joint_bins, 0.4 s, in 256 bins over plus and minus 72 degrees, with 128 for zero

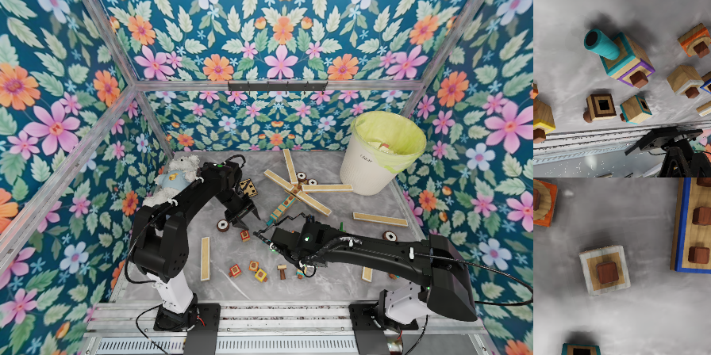R joints 65 94 70 -70 21 74, 169 -87 111, 28 -23 -93, -15 -97 19, 57. L joints -18 105 84 -75 38 -45, 268 109 144, -27 -54 -80, 53 -77 35, 50. Camera -46 62 799, 62 0 -78, 0 -100 0

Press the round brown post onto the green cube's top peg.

169 140 121 147 153 151 161 128 128 128 128 128 128 144
